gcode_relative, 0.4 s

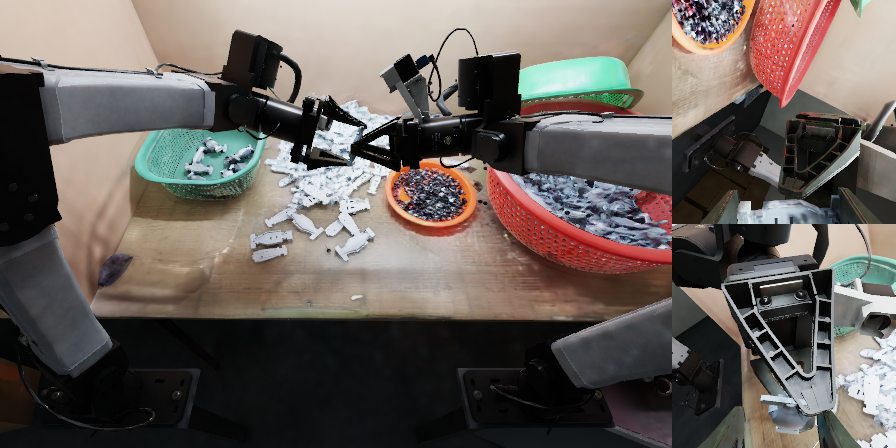R 312 -52 225, 16 96 -25, 85 -26 -46, 47. L 328 -40 217, -14 -95 -26, 39 -30 87, 62. Camera -84 -11 549, 60 0 -80, 0 -100 0

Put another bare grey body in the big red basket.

T1 G91 G1 X1.0 Y3.7 Z-1.3 A0.2 B-0.1 C0.1 S31.4
T2 G91 G1 X0.0 Y0.0 Z0.0 A0.0 B0.0 C0.0 S54.7
